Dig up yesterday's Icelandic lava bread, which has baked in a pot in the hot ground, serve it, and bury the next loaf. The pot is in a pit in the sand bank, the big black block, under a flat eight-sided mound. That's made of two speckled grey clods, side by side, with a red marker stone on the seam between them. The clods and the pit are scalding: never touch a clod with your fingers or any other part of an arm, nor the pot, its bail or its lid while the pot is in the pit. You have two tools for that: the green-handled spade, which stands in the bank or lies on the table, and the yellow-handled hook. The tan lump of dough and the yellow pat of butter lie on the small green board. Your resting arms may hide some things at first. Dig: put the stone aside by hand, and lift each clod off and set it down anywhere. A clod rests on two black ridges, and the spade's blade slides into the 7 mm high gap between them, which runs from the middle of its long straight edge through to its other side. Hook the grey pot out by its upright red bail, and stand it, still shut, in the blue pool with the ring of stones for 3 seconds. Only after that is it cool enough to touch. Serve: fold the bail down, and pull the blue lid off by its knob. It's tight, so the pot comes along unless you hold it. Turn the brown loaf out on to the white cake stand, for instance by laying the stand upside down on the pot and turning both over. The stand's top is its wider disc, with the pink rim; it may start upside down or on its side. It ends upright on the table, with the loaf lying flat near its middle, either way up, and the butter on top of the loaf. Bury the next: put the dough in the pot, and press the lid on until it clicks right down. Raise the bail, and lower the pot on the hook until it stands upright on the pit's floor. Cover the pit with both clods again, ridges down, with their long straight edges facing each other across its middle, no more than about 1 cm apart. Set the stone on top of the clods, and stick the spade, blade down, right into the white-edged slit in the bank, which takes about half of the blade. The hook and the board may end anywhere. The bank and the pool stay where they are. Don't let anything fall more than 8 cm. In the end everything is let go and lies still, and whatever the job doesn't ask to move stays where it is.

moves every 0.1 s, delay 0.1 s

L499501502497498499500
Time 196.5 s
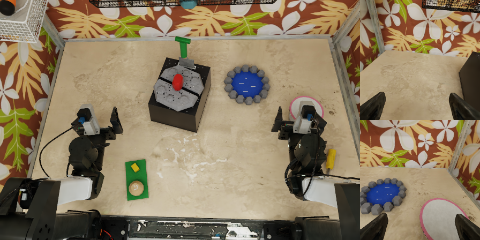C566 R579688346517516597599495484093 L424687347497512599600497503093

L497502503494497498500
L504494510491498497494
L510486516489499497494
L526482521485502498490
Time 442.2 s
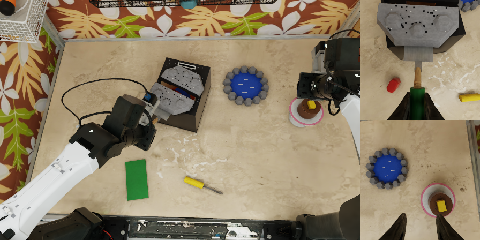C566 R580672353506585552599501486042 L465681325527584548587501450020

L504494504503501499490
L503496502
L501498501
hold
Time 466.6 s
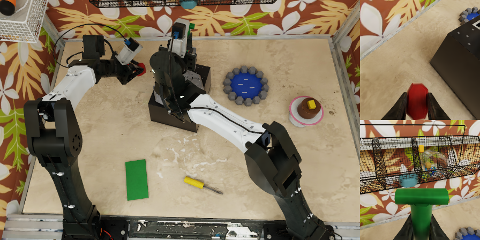C566 R496645387531500595595507469020 L450697390562564546559501419029

R496511500496499497490
R496511500497499497490
R496510500497499497490
R496510500497499497490
R496510500497499497490
R497509500497499497490
R497509500497499497490
R497509500497499497490
R497509500498499498490
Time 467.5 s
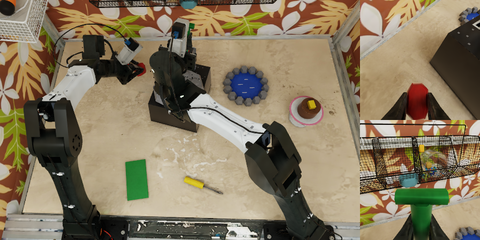C566 R496645387531500595595507469020 L450697390562564546559501419029

R497509500498499498490
R497509500498499498490
R497509500498499498490
R497509500498499498490
R499504498
R502499497499499499490
R502496495
R502493494
R502493494
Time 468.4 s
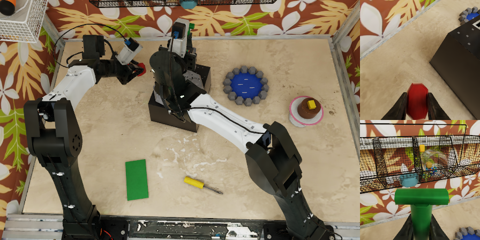C566 R496645387530501595595507470020 L450697390562564546559501419030

R502493495
R502493495
R502493495
R502493495
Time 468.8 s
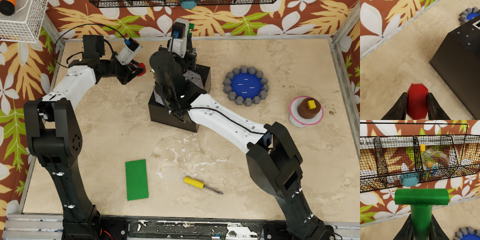C566 R496645387530501595595506470020 L450697390562564546559501419030

R502493495
R503493495
R503492497
R506483500505502504490
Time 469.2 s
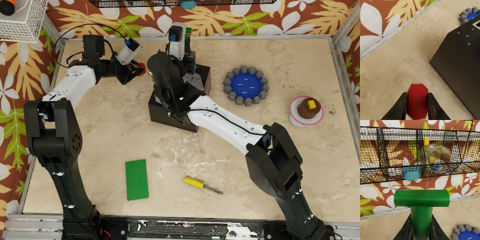C566 R494648386528504596596501472020 L450697390562564546559501419030

R506482500505502504490
R506483500504502504490
R506483500504502504490
R506484500504502504490
R506490501502503503490
R506496501499505502490
R504497503499505502490
R501497504499505502490
